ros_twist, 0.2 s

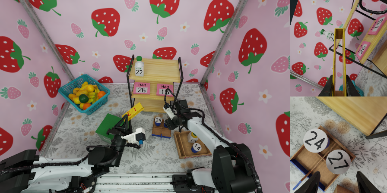R 316 -219 83, 40 25 -88, 52 -85 0, 59. L 227 23 297, 95 -25 18, 6 -43 -90, 17. Camera -52 -59 791, 63 0 -77, -1 -100 0

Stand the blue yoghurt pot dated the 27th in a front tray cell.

right_twist: {linear: {x: 0.006, y: 0.011, z: -0.042}, angular: {x: -0.04, y: 0.05, z: 0.02}}
right_gripper: {position: 0.060}
left_twist: {linear: {x: 0.000, y: 0.000, z: 0.000}, angular: {x: 0.00, y: 0.00, z: 0.00}}
left_gripper: {position: 0.000}
